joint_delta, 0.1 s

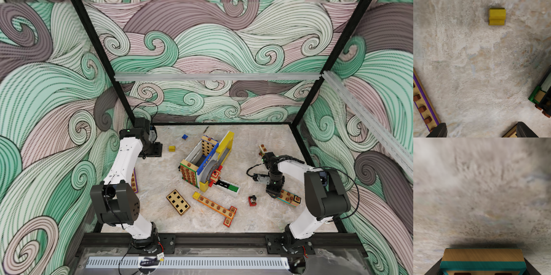R joints 9 97 54 -57 12 -51, 237 -301 18, -13 -23 -96, 88 -48 0, 63. L joints 4 92 87 -65 1 4, 360 326 190, 33 0 -94, 0 -100 0, 63. Camera -116 52 876, 65 1 -76, 0 -100 -1

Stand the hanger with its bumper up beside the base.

R499460559408497503459 L500500500500500500501
